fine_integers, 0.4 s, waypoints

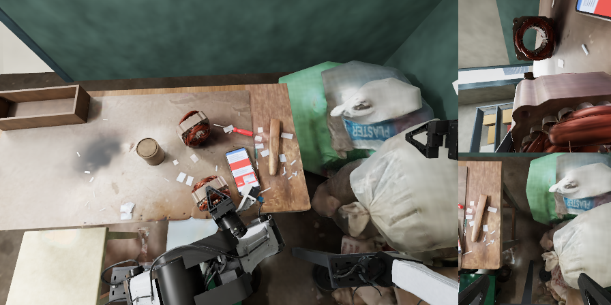R 280 -347 321, 48 2 -88, 2 -100 -2, 95. L 231 126 95, 84 51 -18, -17 -8 -98, 34. Camera 113 78 727, 35 -2 -94, -5 -100 0
27960,-34724,32089,-30249,-216,-7717,9459,23051,12560,9476,-15687,9082,-7267,3381

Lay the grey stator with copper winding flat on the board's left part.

27966,-34719,32104,-30245,-217,-7728,9460,24064,13116,10954,-18145,10493,-6244,0
